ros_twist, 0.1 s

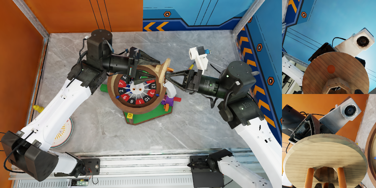R 271 -78 360, 31 95 -9, 26 -18 -95, 6. L 301 -31 356, -10 -98 -15, 45 -18 88, 53. Camera 33 21 837, 36 -1 -93, -3 -100 0

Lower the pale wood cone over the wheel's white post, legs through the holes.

right_twist: {linear: {x: 0.000, y: 0.000, z: 0.000}, angular: {x: 0.00, y: 0.00, z: 0.00}}
right_gripper: {position: 0.000}
left_twist: {linear: {x: 0.000, y: 0.001, z: 0.004}, angular: {x: 0.00, y: 0.00, z: 0.00}}
left_gripper: {position: 0.053}
